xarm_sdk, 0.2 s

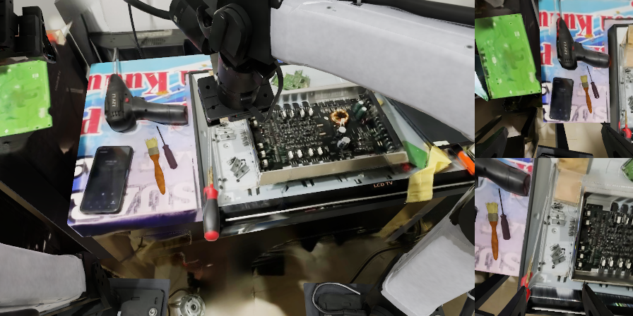R 282 19 179, 38 11 -92, 32 -95 2, 54. L 268 315 298, 45 7 -89, 16 -99 0, 92. Camera -72 -1 554, 57 2 -82, 2 -100 -1
right.set_servo_cartesian([281.6, 19.1, 178.8, 178.7, -22.9, 19.1])
right.set_gripper_position(500)
left.set_servo_cartesian([268.2, 315.3, 298.4, 179.7, -27.2, 9.4])
left.set_gripper_position(850)

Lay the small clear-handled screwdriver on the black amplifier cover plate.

right.set_servo_cartesian([291.4, 51.6, 177.0, 179.6, -25.4, 18.7])
right.set_gripper_position(443)
